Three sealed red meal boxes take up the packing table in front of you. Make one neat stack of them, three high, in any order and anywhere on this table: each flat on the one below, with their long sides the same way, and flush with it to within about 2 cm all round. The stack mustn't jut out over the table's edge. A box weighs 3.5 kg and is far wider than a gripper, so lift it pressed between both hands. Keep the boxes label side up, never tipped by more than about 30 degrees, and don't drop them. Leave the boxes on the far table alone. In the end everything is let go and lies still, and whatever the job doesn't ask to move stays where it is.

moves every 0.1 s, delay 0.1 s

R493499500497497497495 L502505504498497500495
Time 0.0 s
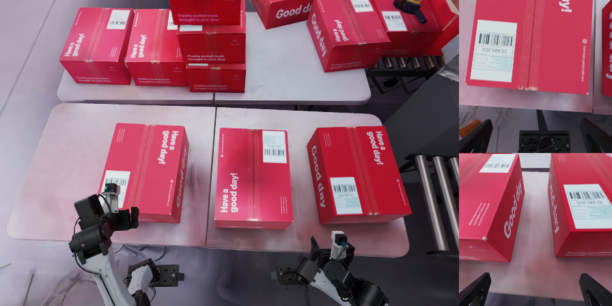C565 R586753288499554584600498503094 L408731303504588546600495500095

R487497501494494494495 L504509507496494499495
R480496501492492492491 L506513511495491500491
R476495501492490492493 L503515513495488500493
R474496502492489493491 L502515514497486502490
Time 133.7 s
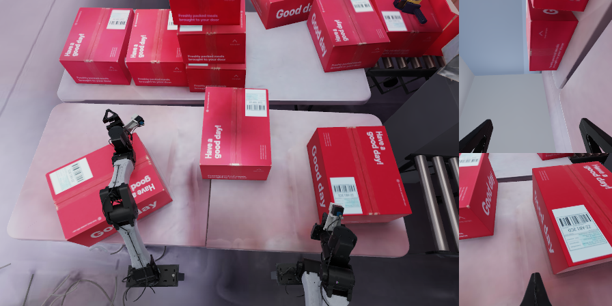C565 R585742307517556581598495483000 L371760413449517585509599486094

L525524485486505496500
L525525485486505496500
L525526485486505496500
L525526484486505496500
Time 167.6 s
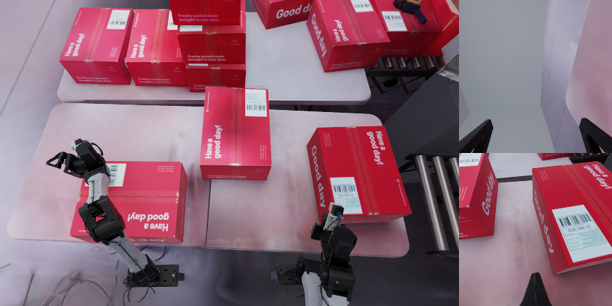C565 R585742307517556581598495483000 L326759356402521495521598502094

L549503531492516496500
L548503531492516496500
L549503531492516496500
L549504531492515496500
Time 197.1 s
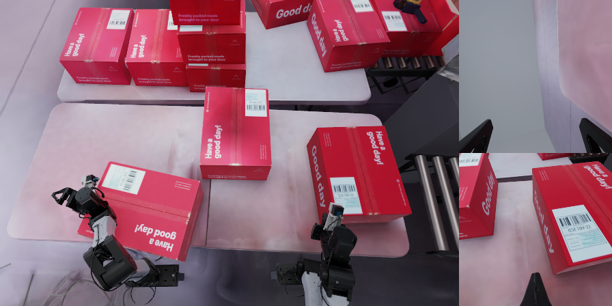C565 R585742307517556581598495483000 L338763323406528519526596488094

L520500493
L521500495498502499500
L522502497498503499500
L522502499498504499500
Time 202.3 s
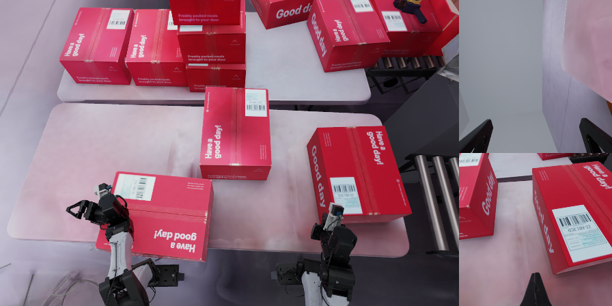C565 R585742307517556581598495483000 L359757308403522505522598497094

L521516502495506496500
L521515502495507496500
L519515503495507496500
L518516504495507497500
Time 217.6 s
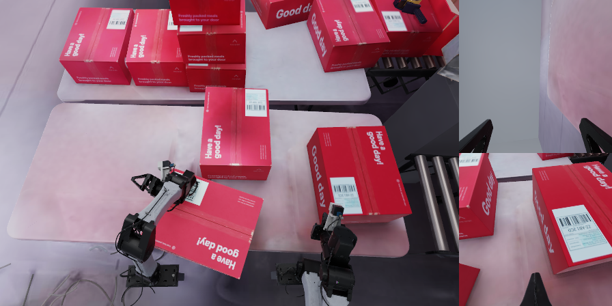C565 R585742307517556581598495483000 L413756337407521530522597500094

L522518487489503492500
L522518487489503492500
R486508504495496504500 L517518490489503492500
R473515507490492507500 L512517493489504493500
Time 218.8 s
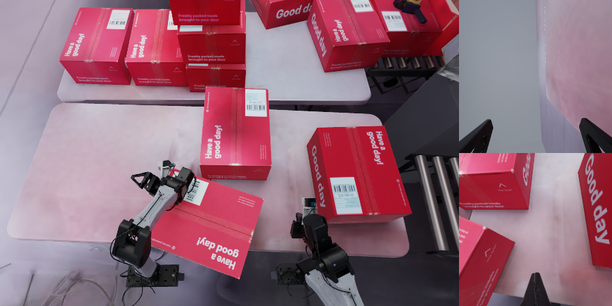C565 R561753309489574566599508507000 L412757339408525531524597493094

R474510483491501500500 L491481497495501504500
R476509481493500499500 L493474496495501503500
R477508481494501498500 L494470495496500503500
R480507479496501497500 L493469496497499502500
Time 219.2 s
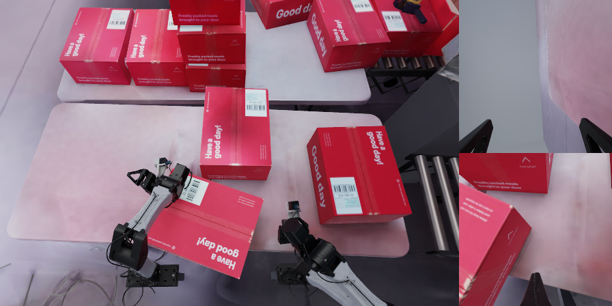C565 R548757303482580557598511516000 L409754341408525530523597492094

R481505478498500497500 L492472493496499502500
R483504476500500497500 L489480492495498501477
R485502476502500497500 L486487492494497499477
R486500475504499498500 L484494495495496497463
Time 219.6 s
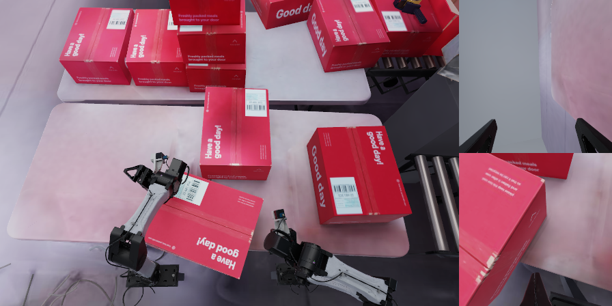C565 R537760294479583551596510525000 L407747342407525528524597494079

R487499476506499498500 L483500496495496495475
R489498475507498499500 L483507498495496494463
R490496474508498500500 L484511500495496493475
R492494473509497502500 L485515503495496491463
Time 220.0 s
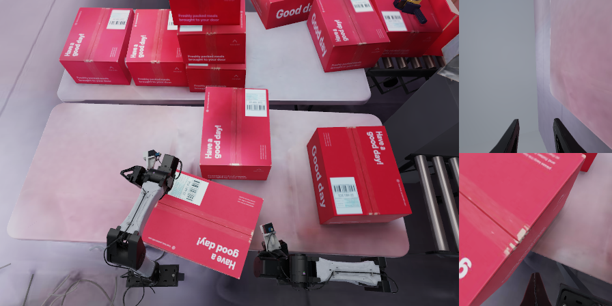C565 R529762283474582550593508535000 L401746342407529522529596495032

R493493472510496504500 L487519504494497490476
R494491471511495506500 L489526503490499488491
R495490470512494507500 L492531501487501486500
R497489470512494509500 L495534500484503484500
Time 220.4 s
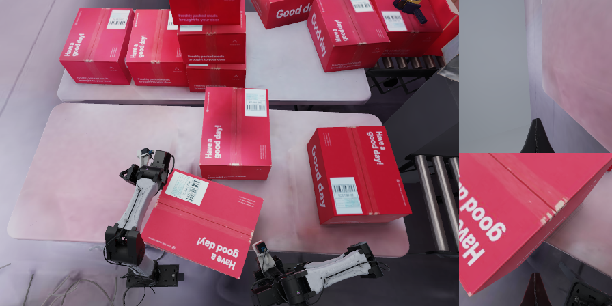C565 R523763268465579551588508548000 L396750344409539516538592493000

R497489471512493510500 L498537499482505483500
R498491475513493511500 L501539498481507481500
R498493478513493512500 L503540497481508480500
R497500486516494511500 L505541496481509479500
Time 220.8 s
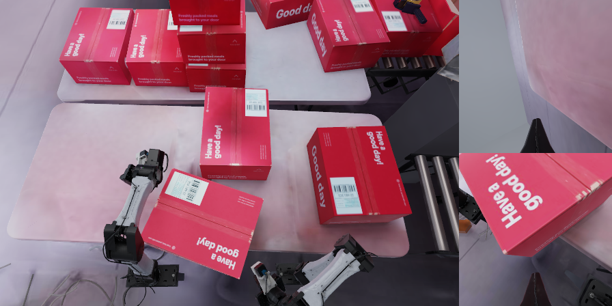C565 R520762254452572550579511560000 L393759344417554512551584481000

R496508493519495509500 L507543496481510479500
R494517503523496507500 L509543495482511479500
R492520507524496507500 L510542494482512479500
R492521511525496507500 L512542493483512478500
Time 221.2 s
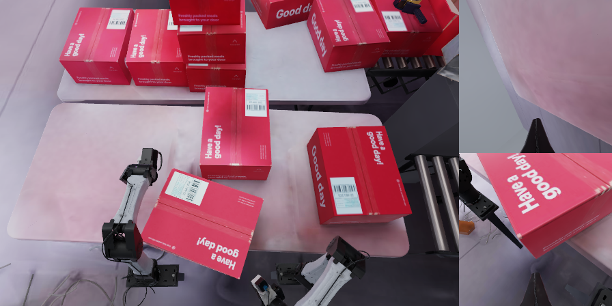C565 R519767249445562556574506567000 L393767345429570509564569467000

R492520512525495507500 L513541492483513478500
R494519514525493506500 L515540492484514478500
R496517515525492506500 L516539491486515477500
R498515515526491505500 L518537492487515477500
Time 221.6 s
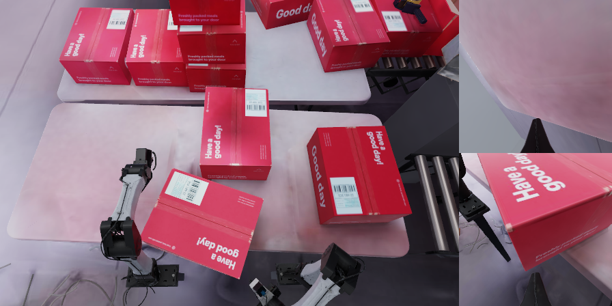C565 R518777252442548565572493569000 L393776345444582505572552454000

R499514515527490505500 L519536492488515477500
R501511517527490504500 L520533493490516477500
R502509518527489504500 L521532493491516477500
R500501511520491504500 L522529493492517477500
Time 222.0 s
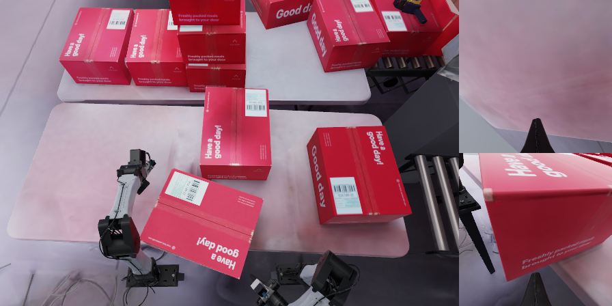C565 R519785257437533570567478571000 L395783345461592504574534443000

R498495505514493503500 L523528494493517477500
R496490500510495503500 L524526494495518477500
R498490501509496502500 L524524493496518476500
R500491503509497500500 L525522494498518476500
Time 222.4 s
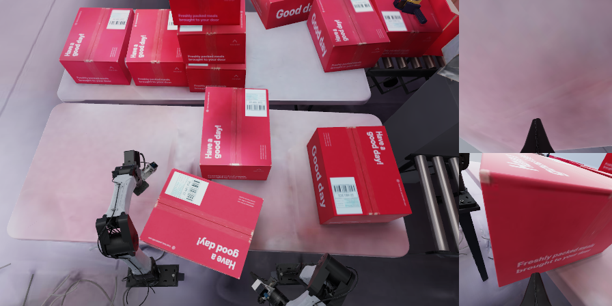C565 R519786258433526569565475572000 L398788345479598505572519433000

R501492503509497500500 L525520495499518476500
R501492504509497499500 L527518495501518477500
R502493504509497499500 L527516496502518477500
R502493504509498499500 L527513496503518477500
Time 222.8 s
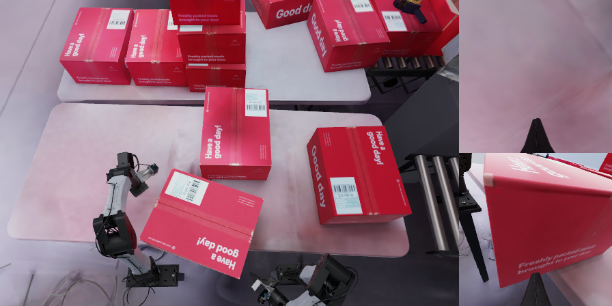C565 R519786258433526569565475572000 L400791345498600508565507424000

R502492504509498500500 L527511497505518477500
R502492504509498499500 L527508497506518477500
R502492504509497499500 L527506497507518477500
R502491504509497499500 L526504498509517477500
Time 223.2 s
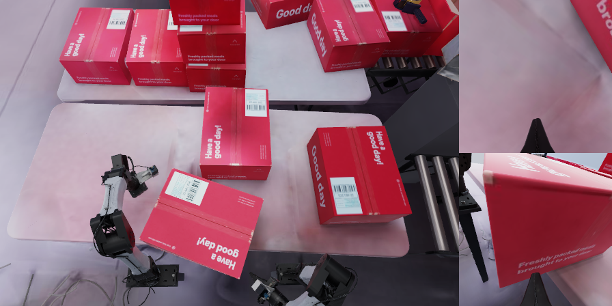C565 R519786258433526569565475572000 L403793347516598513556502417000

R502491504509497499500 L526502498510517477500
R502491504509497500500 L526500498512516477500
R502491504509497500500 L526497499513516478500
R502491504509497499500 L525495498514516478500
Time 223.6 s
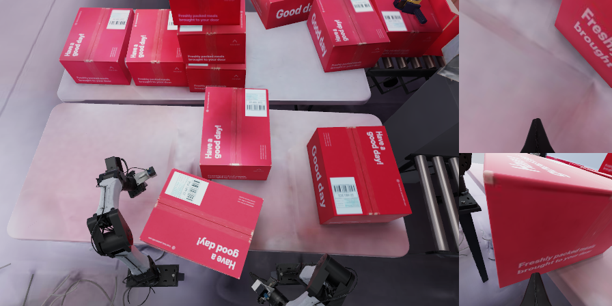C565 R519786258433526569565475572000 L405792348534592520546502411000

R502492504509498499500 L523493499515515479500
R502492504509498499500 L522491498516514479500
R502492504509498499500 L522490497517514479500
R502492504509497499500 L523489496517513478500
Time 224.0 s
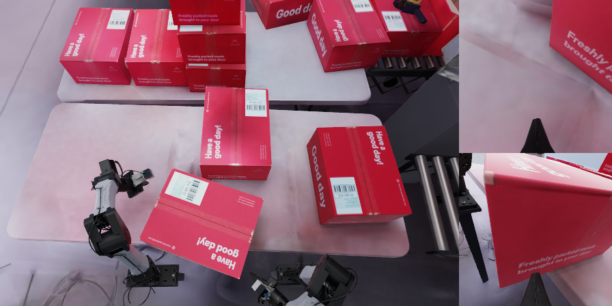C565 R519786258433525569565475572000 L406790349549583528537510408000

R502491504509497499500 L524489495516511477500
R502491504509497499500 L527490493513509475500
R502491504508497499500 L529491491511508474500
R502491504508498499500 L530491489508506472500
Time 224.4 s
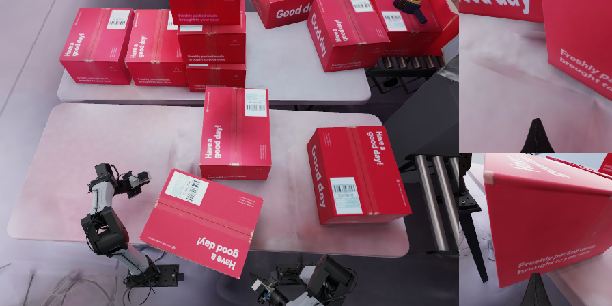C565 R519786258433525569565475572000 L408788350563569535532518407000

R502492504508498499500 L530491487505504470500
R502492504509498499500 L529490486503502469500
R502492504509498499500 L527489486502501469500
R502492504509498499500 L524489486501501473500
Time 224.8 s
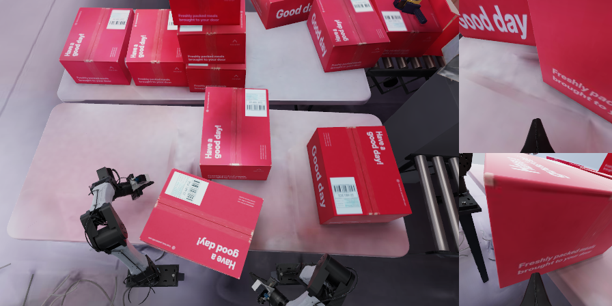C565 R519786258432525569565475572000 L412788348576554536532516407000

R502492504509497499500 L521488487500500474500
R502492504509497499500 L519487487500499474500
R502492504509497499500 L518487487499498475500
R502492504509497499500 L516487487498497473500
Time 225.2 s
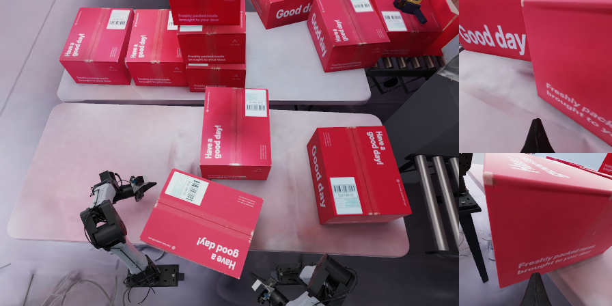C565 R519786258433525569565475572000 L415787347584540536535511407000

R502492504509497499500 L515485488498496470500
R502492504509497499500 L512486490498496475500
R502492504509498499500 L510488491498497480500
R502492504508498499500 L508488492499497486500
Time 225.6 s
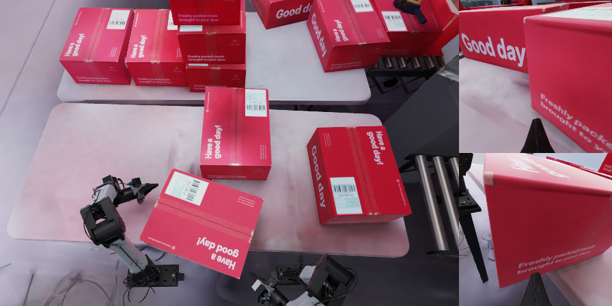C565 R519786258432525569565475572000 L417787345589526537538504407000

R502493504508498499500 L507489494499498488500
R501494503507498499500 L506492494498498490500
R501494503507498499500 L506492494498498490500
R502494503507498499500 L506493494498498491500
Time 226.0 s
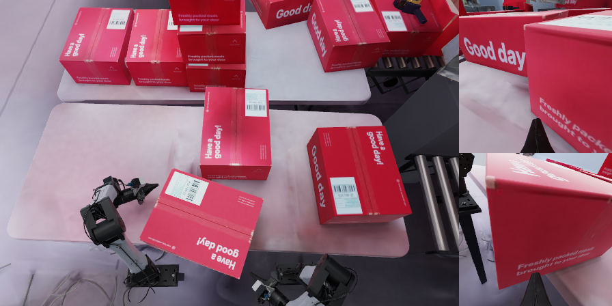C565 R519785258432524569564474572000 L417786345590523538538504408000

R502495503506498499500 L506493494498498491500
R502495503506498499500 L506492494498498491500
R502495503506499499500 L506491494499499491500
R502495503506499499500 L506491494499499491500
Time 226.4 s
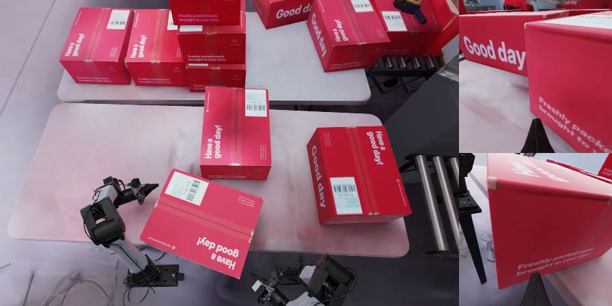C565 R519785258432524569564474572000 L417787345590522538539503408000

R502495503506499499500 L506491494499499491500
R501495503506498499500 L505491495498498491500
R501495503506498499500 L505491496498498491500
R501495503506498499500 L505491496498498492500
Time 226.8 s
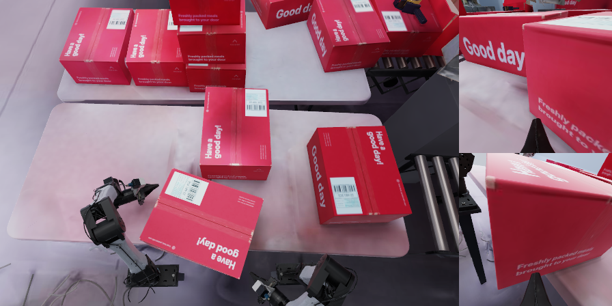C565 R519785258432524569564473572000 L418787344590522538538503408000

R501495503505499499500 L505491495499499492500
R501495503505499500500 L505491494499499492500
R501495503505499500500 L506491494499499492500
R501495503505499500500 L505491495499499492500
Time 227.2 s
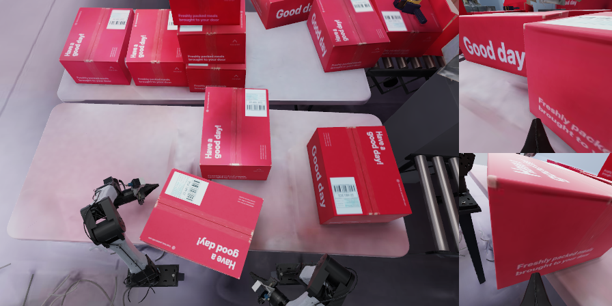C565 R519785258432524569564472572000 L418787345590522538539503408000

R501495503505499500500 L505491495499498492500
R501495503505499500500 L505491495499498492500
R501495503505499500500 L505491495499498492500
R501495503505499500500 L505490495499499492500
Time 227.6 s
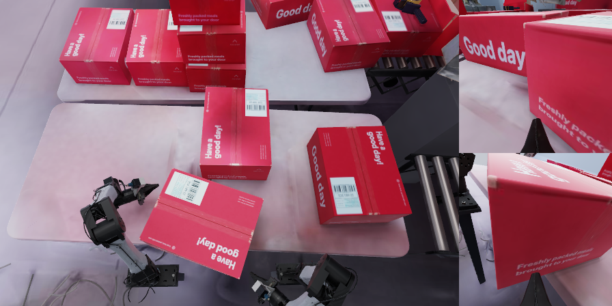C565 R519785258432523569564472572000 L418787345590522538539503408000

R502495503505499499500 L505490495499499492500
R502497502504499499500 L505490495499499492500
R501498502 L505490495499499492500
L505490495499499492500
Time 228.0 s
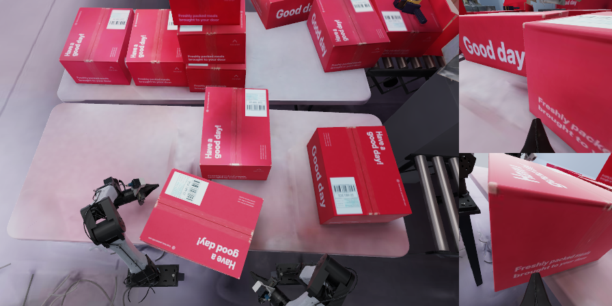C565 R519784258431521569563470572000 L418787344590522538539503408000

L505490496499499492500
L504490496499498492500
L504491496498498492500
R495500502501504499500 L513491494499501492500
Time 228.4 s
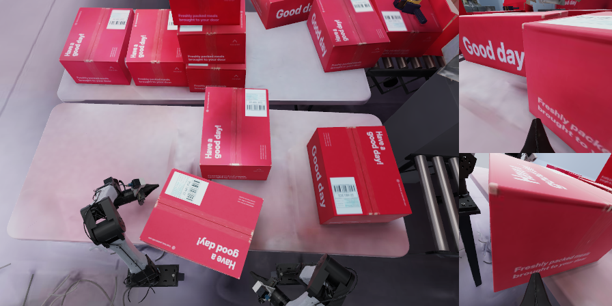C565 R519784258431521569563469572000 L418787344590522538539503408000

R489499502500509500500 L522490491499503492500
R483500503500513500500 L529490488499505492500
R479500503499514500500 L534490485498506492500
R484499503499510502500 L530488486499505492500
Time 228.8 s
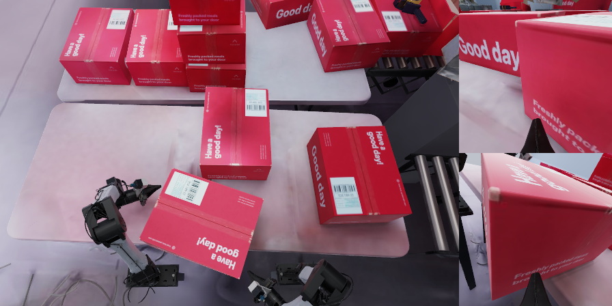C565 R516784259438520575568468565000 L421788343591522535536501407000

R489498501499506502500 L524486488498504492500
R492498499499503503500 L520486489498503492500
R492497498499503503500 L519486488497503492500
R491497498499502504500 L520487487496503492500
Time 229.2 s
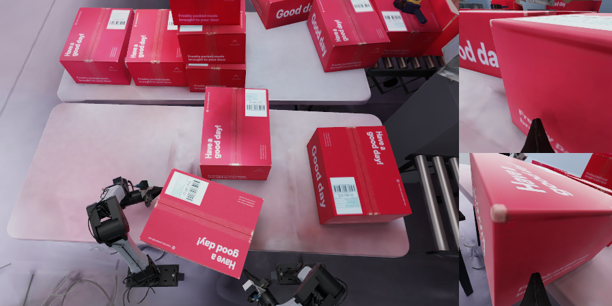C565 R513784260442520579573469561000 L427788341593522530531499405000

R490497498499502504500 L521488485495503491500
R490497498499502504500 L521488485494503491500
R489497497499502504500 L521488484493503491500
R490497495499501503500 L523488484493504491500
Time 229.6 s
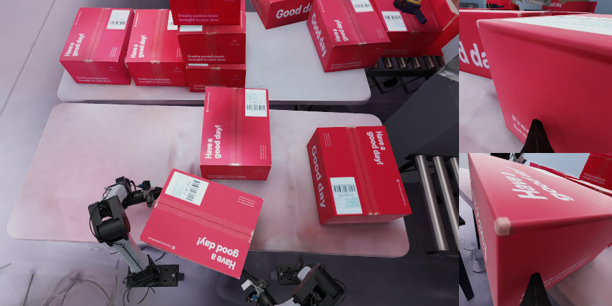C565 R511783260443519580574470560000 L429788341594522527528498404000

R490497493498501504500 L525488484493505491500
R490497492498500505500 L528488485493505491500
R489497490497499505500 L530488485491506491500
R489497489497499506500 L532488485491507491500
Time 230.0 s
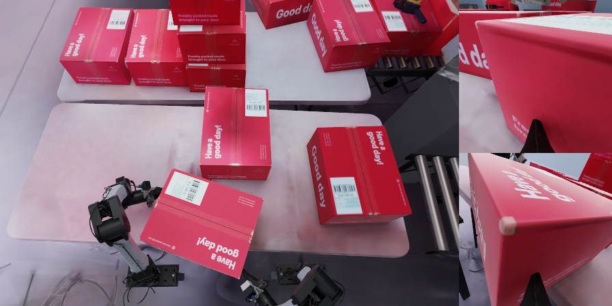C565 R511783260444518581574467559000 L429788341594522527528499404000

R489498487496498506500 L534488485492508491500
R489497486496498506500 L536488485492509491500
R489497485496497507500 L539488485492509491500
R489498484496497507500 L540489484491510490500
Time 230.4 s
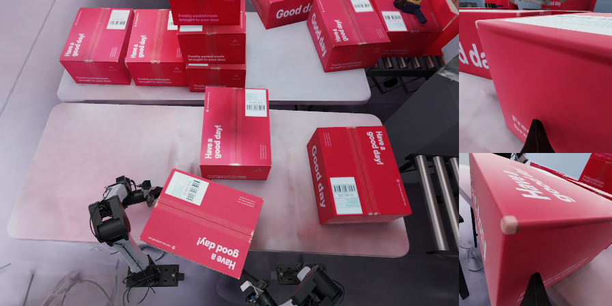C565 R511783260443518580573467559000 L429788341594523526527500404000

R490498485496497506500 L541489482490509489500
R490498485496497506500 L542489481489510489500
R490498485496497505500 L544489481489510489500
R491498486496497505500 L545489481489511489500
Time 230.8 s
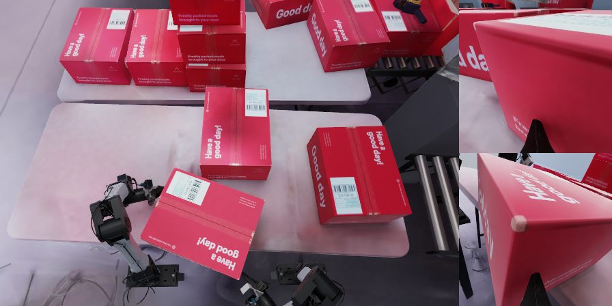C565 R510783258441518579572468561000 L431788342594524524525502403000

R491498486497498504500 L544489480488510488500
R491498487497498504500 L544489479487510487500
R492499487497498504500 L544489478486510487500
R492499487497498504500 L544490478485510486500
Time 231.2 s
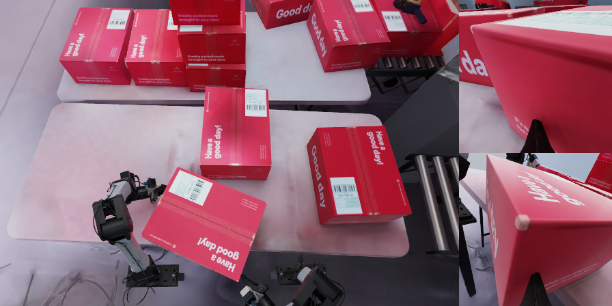C565 R510783256439518577571468563000 L434788343594525522521505402000

R493500487497498503500 L544490477485510486500
R493500488497498503500 L544490476485510486500
R494500488497498503500 L543489476485509487500
R494500488498499503500 L544489475484510487500
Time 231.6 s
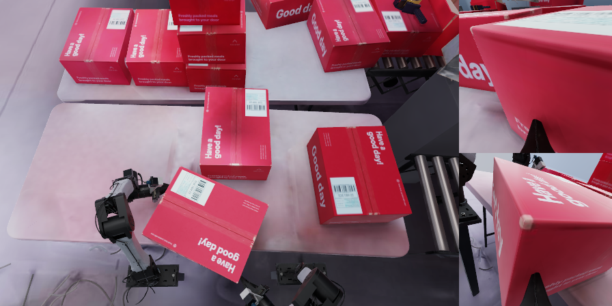C565 R509783254437518576570469565000 L436788344595524519518506402000

R494500488498499502500 L545490475484510487500
R494500489498499502500 L545489475484510487500
R494500490497499502500 L544489475484510487500
R494500491497499502500 L544490475484510487500
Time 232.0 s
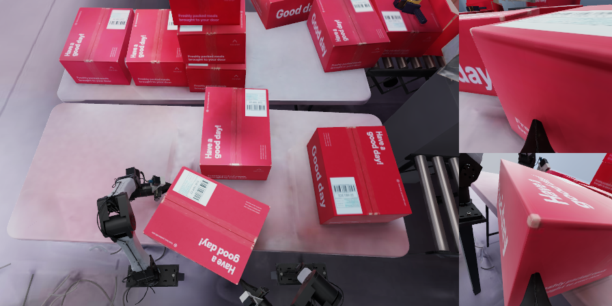C565 R509783252436518575568469566000 L438787345596524516515507401000

R494500490497499502500 L545490475483510487500
R494500490498499503500 L545490474484510487500
R493500489498499503500 L546490474484511488500
R494500489498499502500 L545490473484511488500
